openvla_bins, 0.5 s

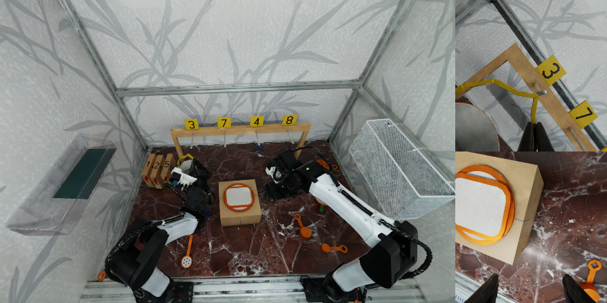R 182 178 751, -26 49 83, 93 -11 35, 63. L -133 40 760, -28 -84 46, 56 -54 -63, 5. Camera 869, -3 -65 -76

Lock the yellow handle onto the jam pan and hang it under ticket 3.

128 128 128 128 128 128 179 131 126 128 129 129 129 0
